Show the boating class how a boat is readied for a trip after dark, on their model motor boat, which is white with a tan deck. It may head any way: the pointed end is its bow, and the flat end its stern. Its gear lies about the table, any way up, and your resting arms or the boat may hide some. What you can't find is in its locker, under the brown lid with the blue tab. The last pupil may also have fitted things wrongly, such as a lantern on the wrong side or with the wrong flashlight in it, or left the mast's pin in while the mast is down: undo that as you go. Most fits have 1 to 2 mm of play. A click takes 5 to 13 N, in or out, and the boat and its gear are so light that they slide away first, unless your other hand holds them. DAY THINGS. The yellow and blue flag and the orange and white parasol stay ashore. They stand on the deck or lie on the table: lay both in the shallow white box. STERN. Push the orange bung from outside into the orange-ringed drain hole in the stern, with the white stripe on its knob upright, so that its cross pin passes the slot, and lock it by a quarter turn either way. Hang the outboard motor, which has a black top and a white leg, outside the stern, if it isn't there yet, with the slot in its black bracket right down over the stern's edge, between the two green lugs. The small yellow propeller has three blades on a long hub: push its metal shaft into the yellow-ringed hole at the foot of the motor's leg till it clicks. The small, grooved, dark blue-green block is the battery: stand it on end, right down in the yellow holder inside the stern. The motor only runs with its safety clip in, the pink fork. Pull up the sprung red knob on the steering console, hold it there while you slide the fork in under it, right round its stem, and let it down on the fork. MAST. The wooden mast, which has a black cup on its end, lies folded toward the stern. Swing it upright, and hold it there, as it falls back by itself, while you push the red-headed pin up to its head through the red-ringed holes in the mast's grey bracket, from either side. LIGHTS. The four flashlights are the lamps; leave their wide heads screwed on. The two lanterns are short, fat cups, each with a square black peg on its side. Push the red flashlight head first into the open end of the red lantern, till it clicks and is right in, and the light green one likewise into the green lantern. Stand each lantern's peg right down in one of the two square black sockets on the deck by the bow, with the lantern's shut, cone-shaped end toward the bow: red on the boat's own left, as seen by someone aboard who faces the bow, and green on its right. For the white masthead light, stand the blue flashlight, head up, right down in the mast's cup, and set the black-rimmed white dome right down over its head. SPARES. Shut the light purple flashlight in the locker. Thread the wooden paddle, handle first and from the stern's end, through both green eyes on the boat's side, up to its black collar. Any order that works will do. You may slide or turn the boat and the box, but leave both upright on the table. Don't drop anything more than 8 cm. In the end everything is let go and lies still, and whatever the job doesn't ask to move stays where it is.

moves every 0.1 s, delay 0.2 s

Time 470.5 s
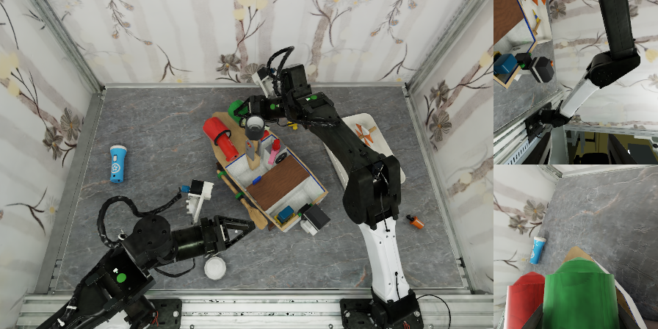C563 R495673381418555519557571540056 L509643283593519531523403492054

R501504499
R501504499
R501503499
R500503499
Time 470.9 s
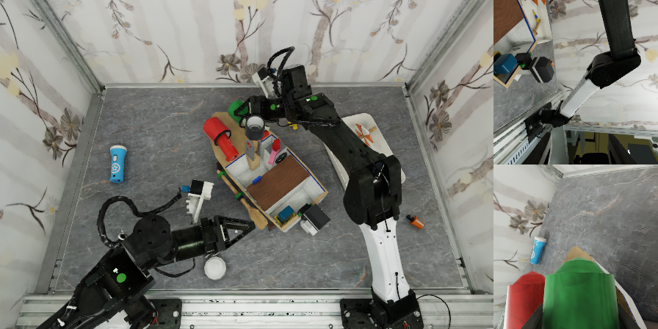C563 R495673381418554519557571541056 L509643283593519531523403492054

R501503499
R501503500
R500503500
R500503500
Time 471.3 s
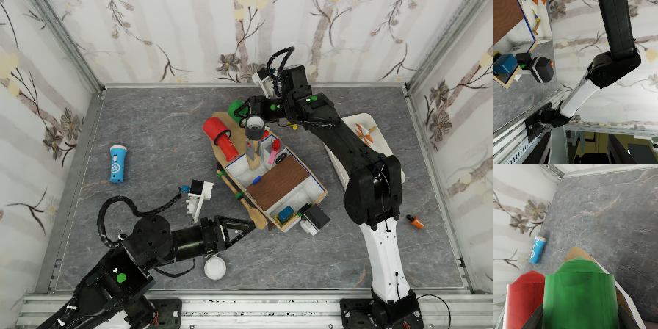C563 R495673381418554519556571542056 L509643283593519531523403492054

R500503500
R501503500
R500503500
R500496500
R500489500
R500482500
R500476501
R500484501
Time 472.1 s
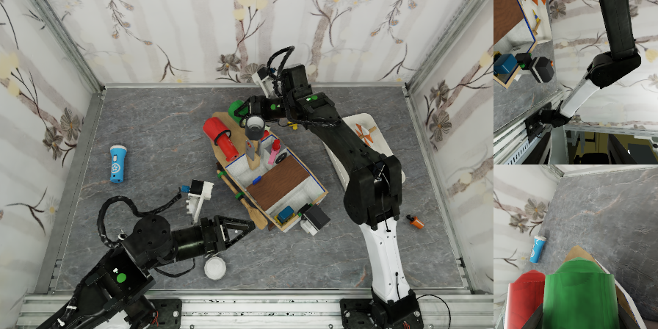C563 R495672381418554519557571542056 L509643283593519531523403492054

R500496500
R500507500
R500509500
R500507501
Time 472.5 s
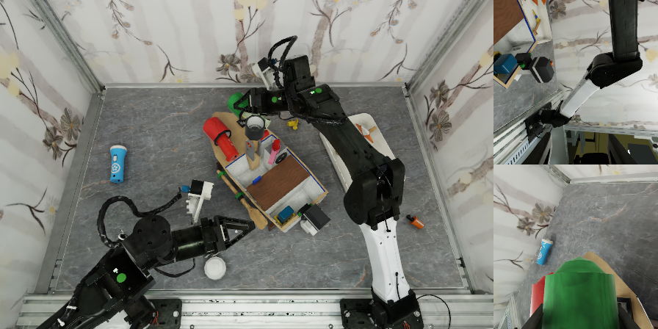C563 R495664381418553520556570544056 L509643283593519531523403492054

R499507502
R499506502
R499505502
hold
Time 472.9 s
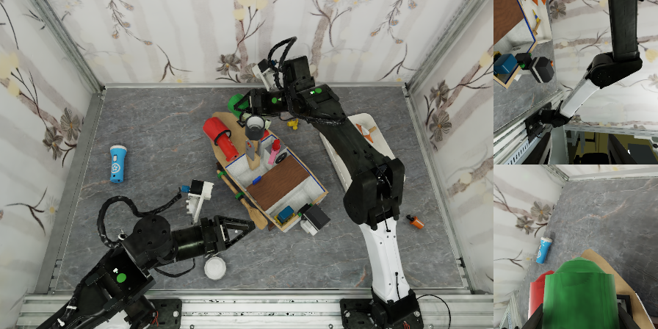C563 R495666380418554519557571542056 L509643283593519531523403492054

R500497501
R500496501
R500497501
hold
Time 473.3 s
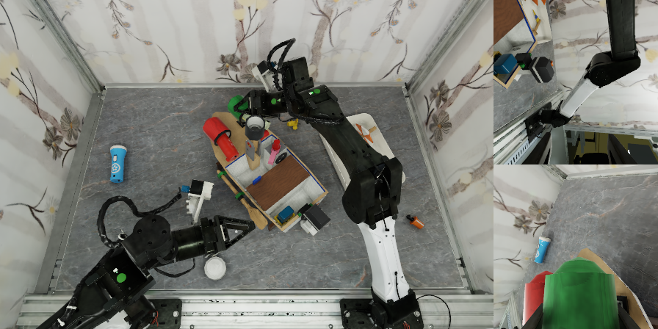C563 R495667381418555518557571542056 L509643283593519531523403492054

hold
R500502500
R500502500
R500502500
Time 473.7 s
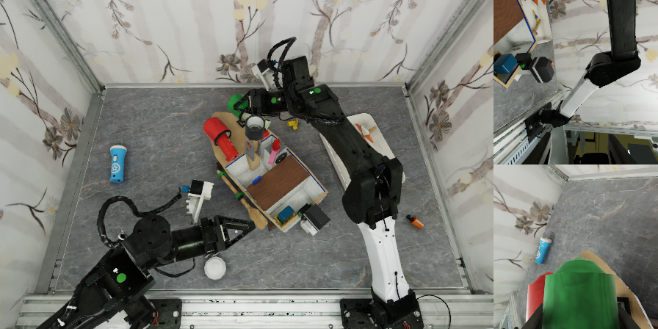C563 R495666381418554519557571542056 L509643283593519531523403492054

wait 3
R503501499500497500490
R506501499499495499490
R506501499499494499490
R506500497500495499490
R504501495499496499490
R502501494499497500490
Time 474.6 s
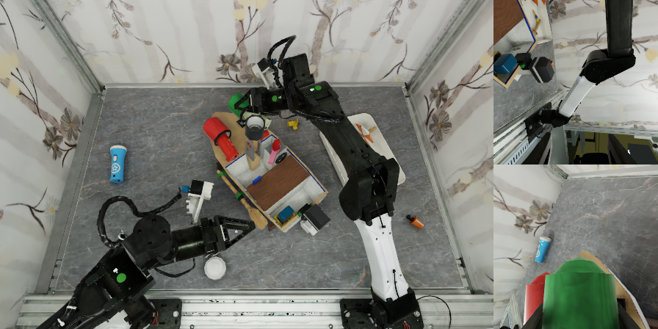C563 R496666382418555517556571543056 L509643283593519531523403492054

R501501494
R501501495
R501501496
R501501496
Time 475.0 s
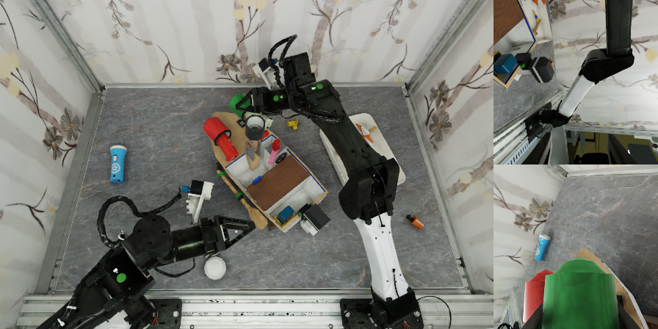C563 R496666382418555516556571543056 L509643283593519531523403492054

R501501497
R500501497
R500501497
R500501497
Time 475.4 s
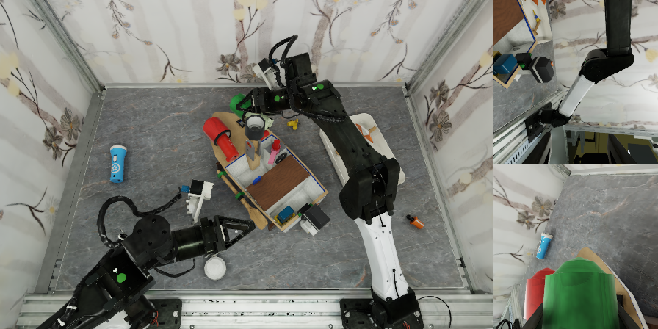C563 R496666381417554514554571545056 L509643283593519531523403492054

R501501498
R501501499
hold
R502501499
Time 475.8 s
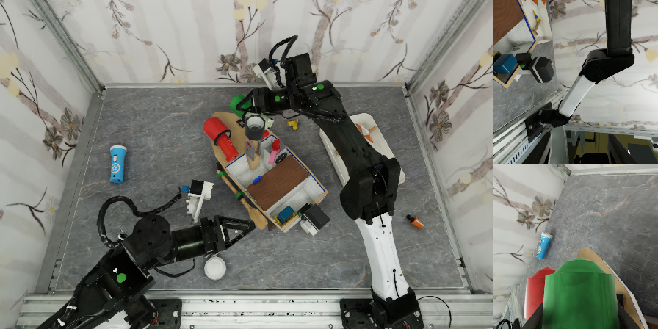C563 R496666381417554514554571545056 L509643283593519531523403492054

R502501499
hold
hold
hold
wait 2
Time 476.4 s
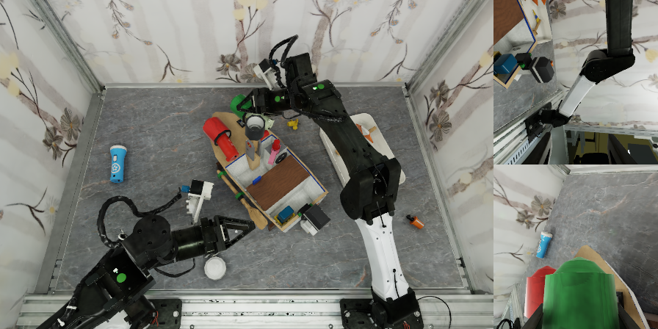C563 R497666381417555514555571544056 L509643283593519531523403492054

R498504498502500500490
R495507494505501501490
R496508496504501501490
R495509499503500501490
R493511504
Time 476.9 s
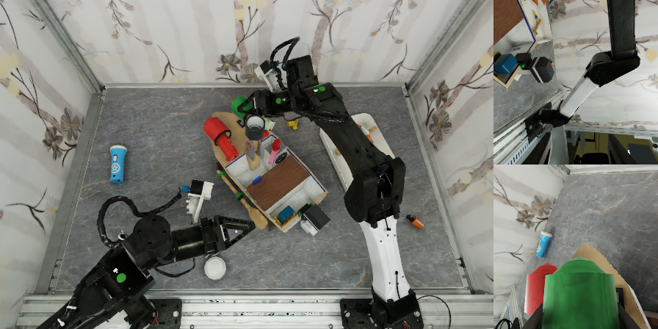C563 R498666379418554516555570545056 L509643283593519531523403492054

R493513504
R493516504
R494518503
R495522504
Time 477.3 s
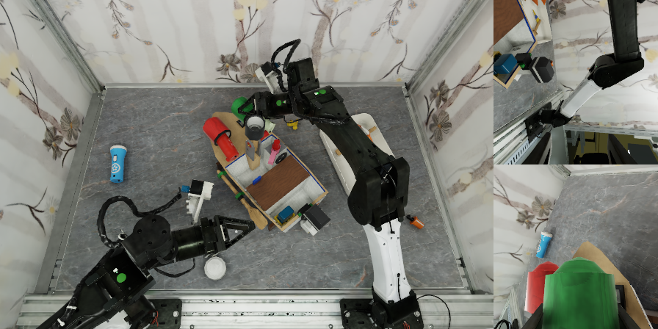C563 R497666379417554516555571545056 L509643283593519531523403492054

R496525505499500499490
R497527506
R497528506
R497530506
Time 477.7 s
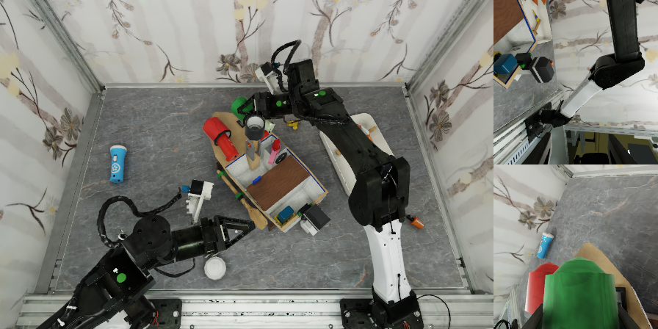C563 R497666379416552517554571546056 L509643283593519531523403492054

R498533506
R498536505500500499490
R498537505
R499537505498501497490
R499537505497501496490
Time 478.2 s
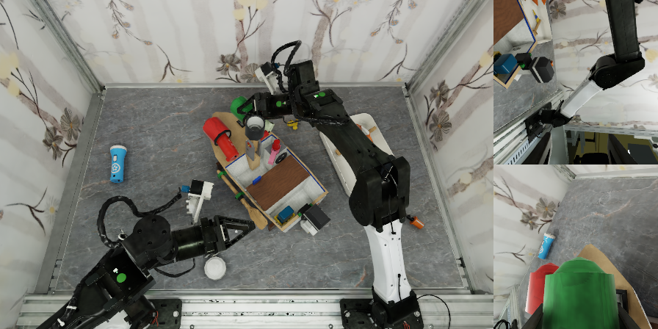C563 R497666379415550517552571548056 L509643283593519531523403492054

R499537505497502496490
R499537505497502496490
R499537505497502496490
R499537505496502495490
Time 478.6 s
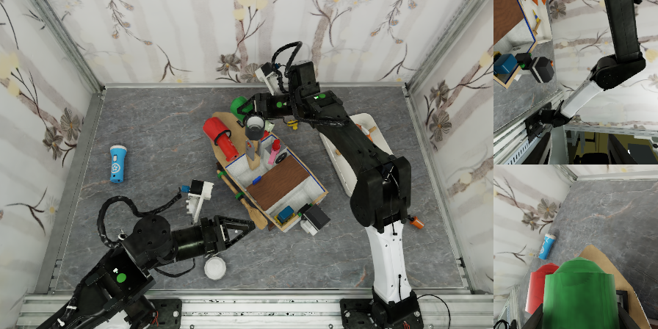C563 R497666378415549517551571549056 L509643283593519531523403492054

R500537505496501495490
R500537505496501495490
R500537505496501495490
R500536504496502495490
R500536504496502495490
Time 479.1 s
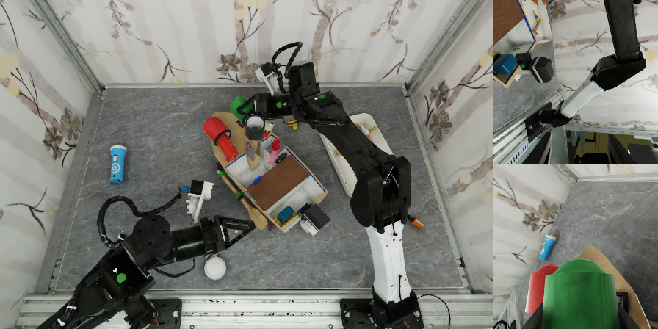C563 R497666379414549518550571549056 L509643283593519531523403492054

R500536504496502495490
R501536504495502494490
R501536504495502494490
R502534502494501495490
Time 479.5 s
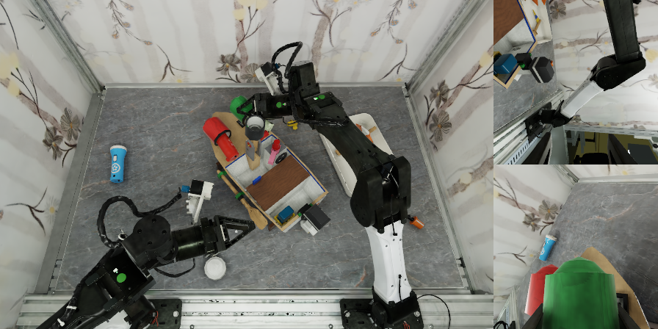C563 R496666379414548518550570550056 L509643283593519531523403492054

R503521499496500497490
R504520499496500497490
R504520499496500497490
R504520499496500497490
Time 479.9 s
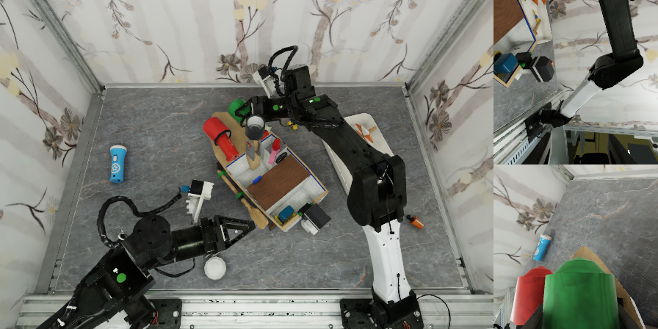C563 R495670380415550519552570549056 L509643283593519531523403492054

R503519498496500497490
R503520498496500497490
R503519498496500497490
R503520498496500497490
R503520498496500497490
R503520498496500497490
R503519499496500497490
R503511499497500498490
R502502499
R500494499499500499490
R498485498500500500490
R498482497
R498477497502498503490
R498477497502497504490
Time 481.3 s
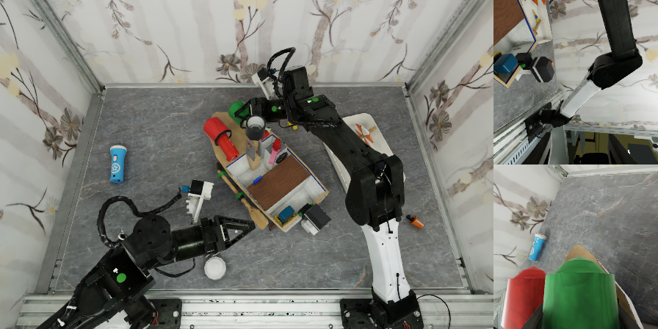C563 R495673380417553519555569547056 L509643283593519531523403492054

R498477497502497504490
R498477497502497504490
R498477497502497504490
R498478498502497504490
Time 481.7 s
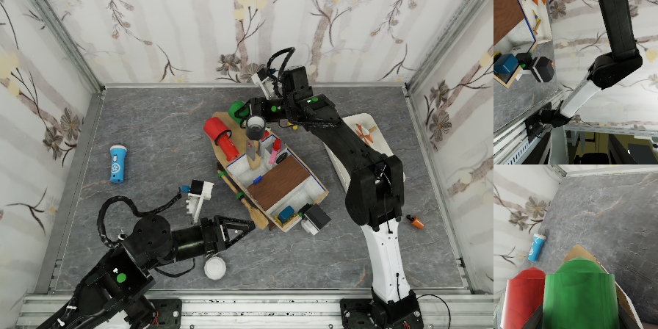C563 R495673380418554519556568547056 L509643283593519531523403492054

R498478498503497504490
R497478499503497505490
R497479499504497505490
R496479500504497505490
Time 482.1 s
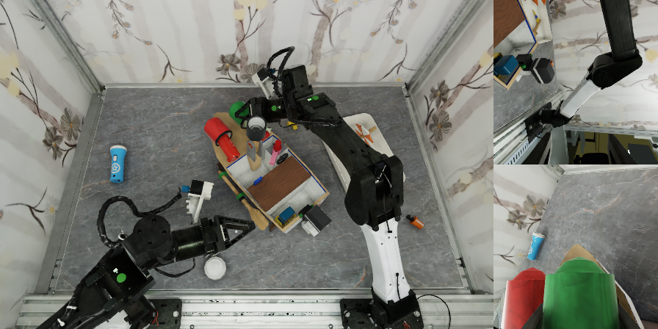C563 R495673380419555518557569545056 L509643283593519531523403492054

R496481500504498505490
R496483500504498504490
R496487500504499503490
R496488501504500502490
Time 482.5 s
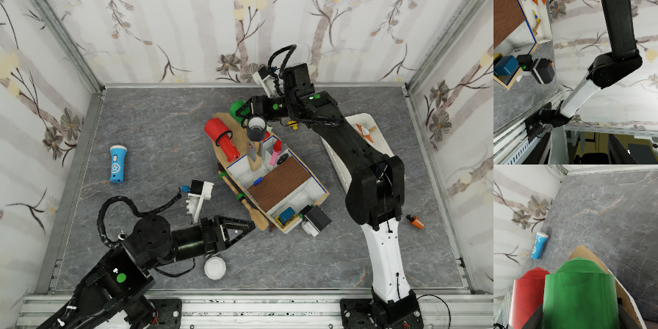C563 R496671379417554517555570546056 L509643283593519531523403492054

R497488502504500502490
R499489502504501502490
R499490502504501501490
R499490502504500501490
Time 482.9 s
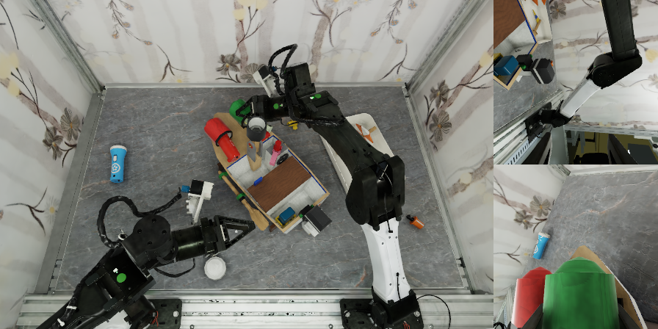C563 R496670379417553517554570546056 L509643283593519531523403492054

R499490502504500501490
R499492502503500501490
R499493502503500501490
R499494502
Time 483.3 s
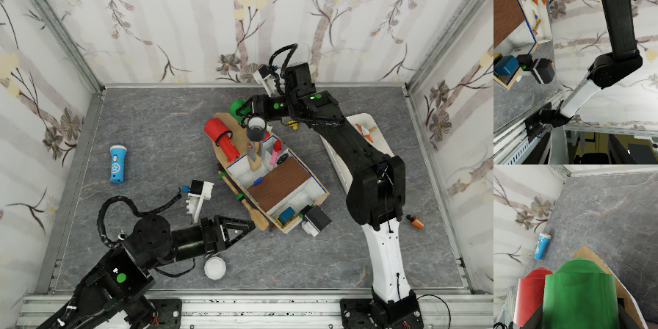C563 R496669379416552517554571546056 L509643283593519531523403492054

R499497503
R499499503
R500501503
R500502503
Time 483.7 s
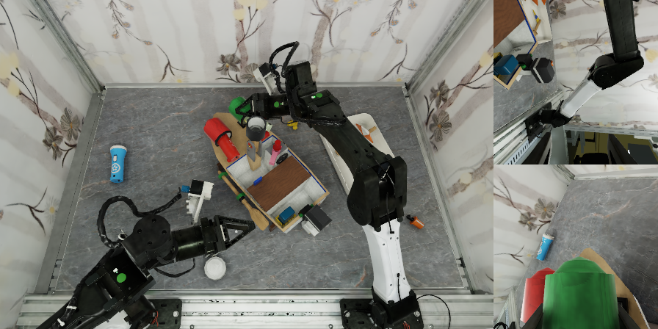C563 R496667379416551518552571548056 L509643283593519531523403492054

R500502503
R500502502
R500502502
R500502502
R500502502
R500502502
R501502502
R501502502
R504503502498500497490
R507503503495499494490
R507507500493499494490
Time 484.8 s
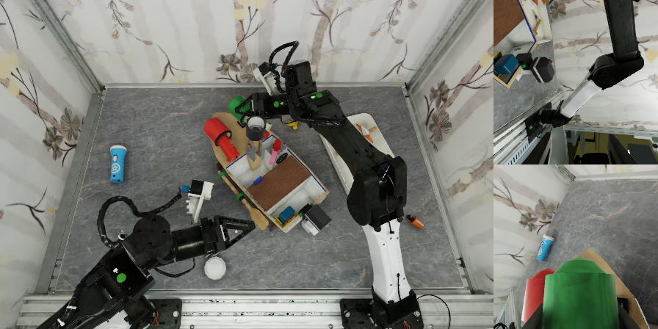C563 R495666380416550519552570549056 L509643283593519531523403492054

R508528493487499493490
R508550487481499492490
R507553488480499493490
R507548490482499494490
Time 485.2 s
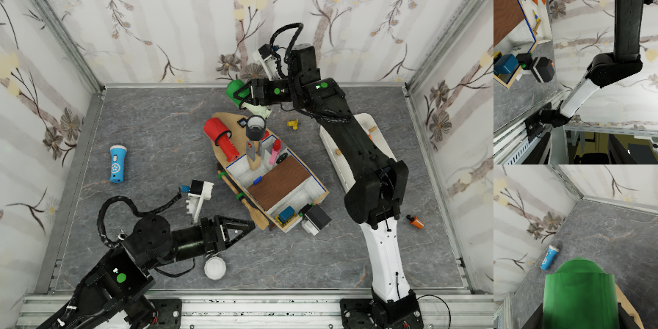C563 R495654382415547523551564557056 L509643283593519531523403492054

R506544490484500495490
R505536490486499495490
R504525491489499497490
R503513494493499498490
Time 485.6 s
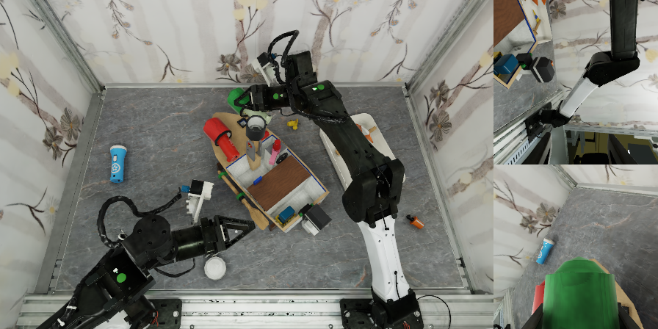C563 R495663381417552519554567551056 L509643283593519531523403492054

R503504496496500499490
R502504497497500499490
R502504498
R502504498
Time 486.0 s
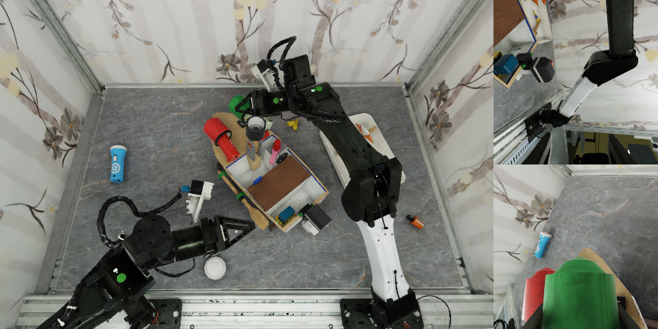C563 R496666380418554515554569548056 L509643283593519532523403492054

R501504499
R501504499
R501504499
R501503500
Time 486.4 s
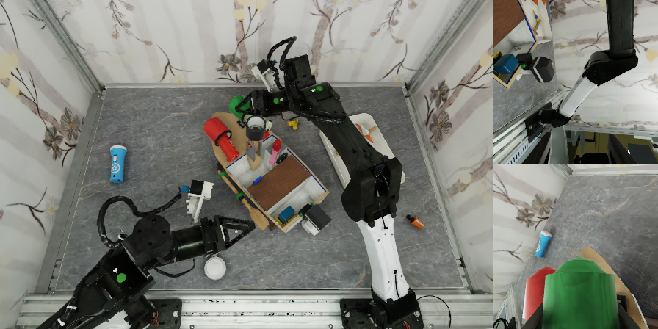C563 R496667380417554515554569548056 L509643283593519532523403492054

R501503500
R501503500
R501503500
R501503500
R501503500
R501503500
R501503500
R501503500
R502504501
R503506501498501499490
R503507501
R503508501
R503510501497501499490
R503512501497501499490
R503514501496501498490
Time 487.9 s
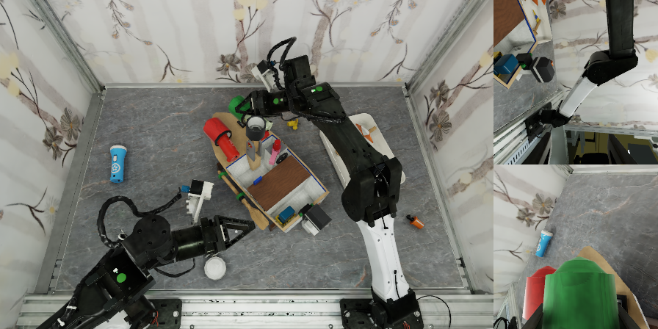C563 R496667380417554514554570548056 L509643283593519532523403492054

R503516501496501498490
R503518501496501498490
R503520501497501498490
R503521501497501499490
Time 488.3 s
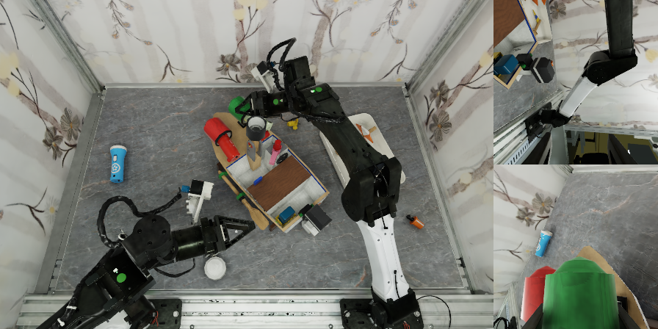C563 R495668380417554514554570547056 L509643283593519532523403492054

R502517502
R501514501
R500513500
R500512500
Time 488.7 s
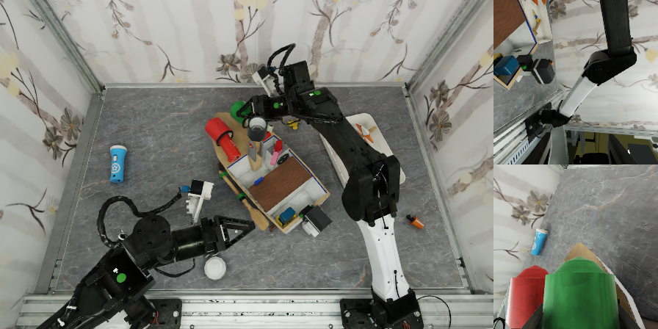C563 R496673380417555513554571545056 L509643283593519532523403492054

R500511500
R500511501
R500511501
R500511501
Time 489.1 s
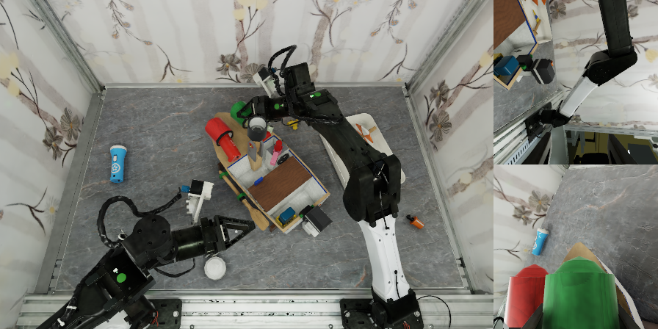C563 R496673380417554513553571546056 L509643283593519532523403492054

R500511500
R500511500
R500511501
R500511501
R500511501
R500511501
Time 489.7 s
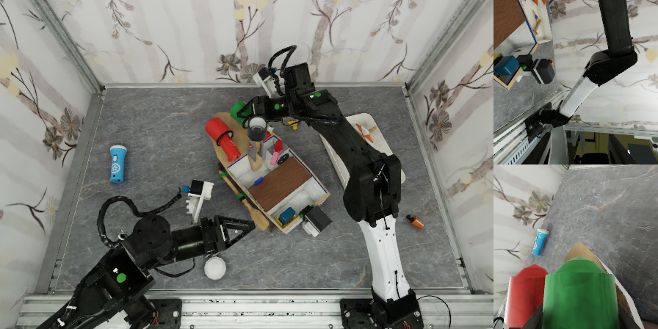C563 R496673380416553513553571546056 L509643283593519532523403492054

R501510501
R502510502
R501510502
R500505501500505499490
R498500500500508500490
R499500501499508500515
R499500502499506499515
R499501501498504499514
R499497500
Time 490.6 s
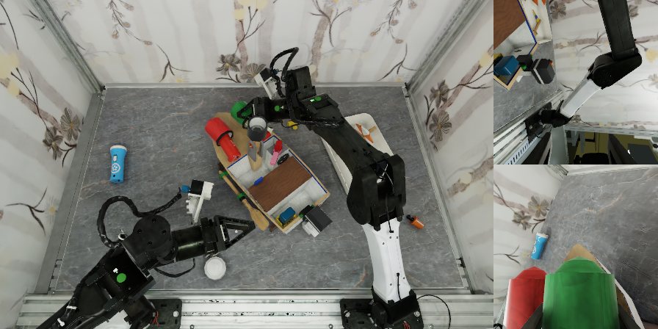C563 R497673380417553518555571544063 L509643283593519532523403492054

R499497500
R499497500
R499497500
R499497500
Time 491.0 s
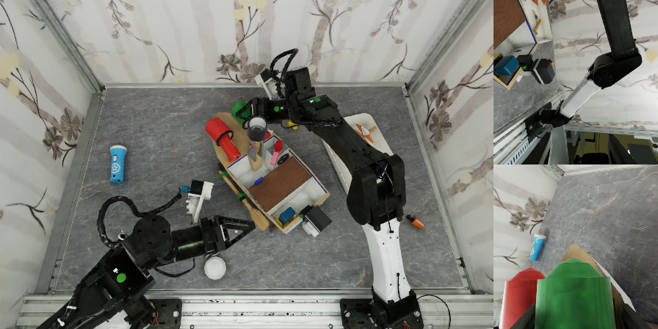C563 R497674380417553518555571543069 L509643283593519532523403492054

R499497500
R499497500
R499497500
R499497500
R499497500
R499497500
R499497500
R499497500
R499497500
R499497500
R499497500
R512489497
R525481494
R535474489500501498500
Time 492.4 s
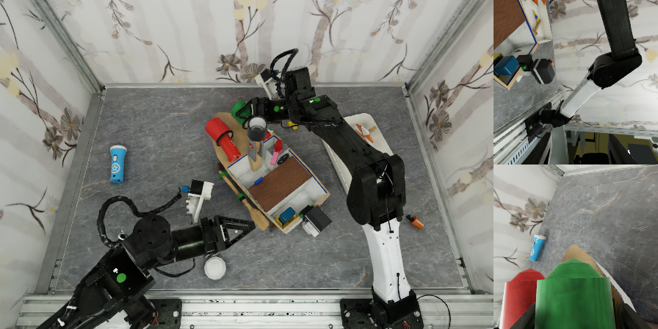C563 R497674380417553518556571543069 L509643283593519532523403492054

R542467485501501497500
R536466488
R539461486505500497460
R541458485508500496460
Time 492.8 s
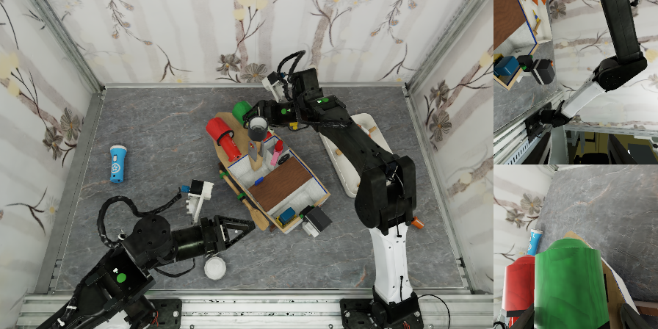C563 R503674376420557517559571539071 L509643283593519532523403492054

R546461482508501493473
R546459477508500493474
R542457472509498493474
R539455468511496493490
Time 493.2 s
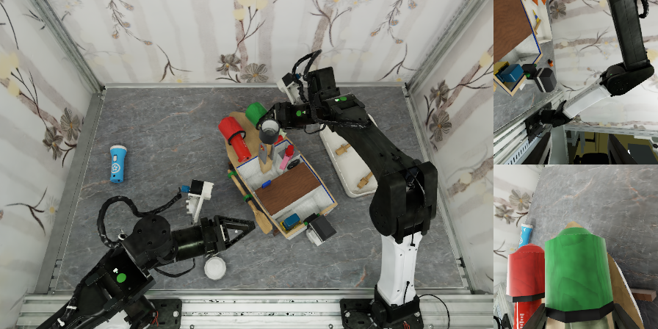C563 R515672372426564520566565536056 L509643283593519532523403492054

R536456465513494492490
R534456465516493491490
R534458466517492491490
R533461466517491491490
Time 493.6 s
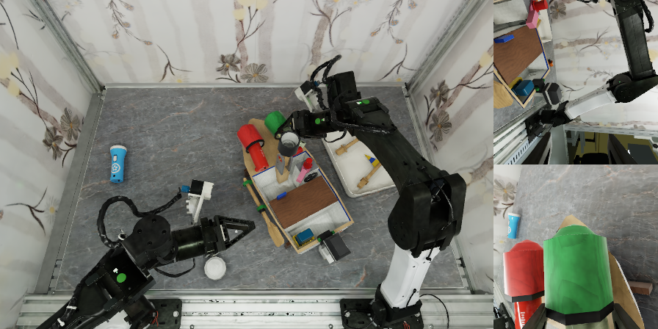C563 R527671363432571518573561531056 L509643283593519532523403492054

R532465467517491491490
R532469467517491490490
R522469477517491493490
R521475477516491492490
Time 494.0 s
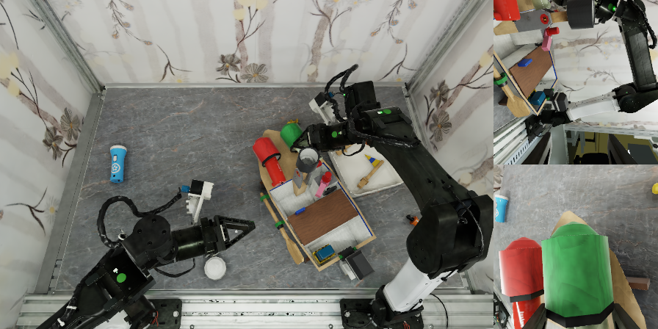C563 R537670352438577518577554533056 L509643283593519532523403492054

R523481476515491490490
R528486470515491489490
R523486476514491489490
R527493468510490487490
